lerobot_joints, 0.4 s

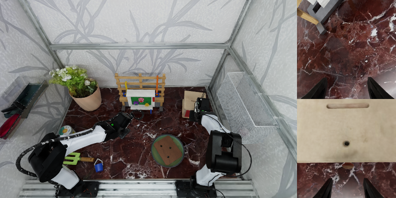R joints -8 93 57 -21 0 1, 398 -364 92, 54 -9 -84, -17 -99 0, 47. L joints -40 93 54 -23 -23 7, 325 107 88, 60 0 -80, -54 -74 -40, 64. Camera -111 -71 898, 63 1 -78, 0 -100 -1
{"right_j1.pos": -7.6, "right_j2.pos": 93.2, "right_j3.pos": 56.7, "right_j4.pos": -21.2, "right_j5.pos": 0.2, "right_j6.pos": 1.0, "right_grip.pos": 51, "left_j1.pos": -40.4, "left_j2.pos": 92.7, "left_j3.pos": 54.5, "left_j4.pos": -22.8, "left_j5.pos": -22.8, "left_j6.pos": 7.0, "left_grip.pos": 69}

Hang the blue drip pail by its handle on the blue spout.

{"right_j1.pos": -7.6, "right_j2.pos": 93.2, "right_j3.pos": 56.7, "right_j4.pos": -21.2, "right_j5.pos": 0.2, "right_j6.pos": 1.0, "right_grip.pos": 51, "left_j1.pos": -37.5, "left_j2.pos": 88.8, "left_j3.pos": 52.9, "left_j4.pos": -39.4, "left_j5.pos": -14.9, "left_j6.pos": -11.7, "left_grip.pos": 70}
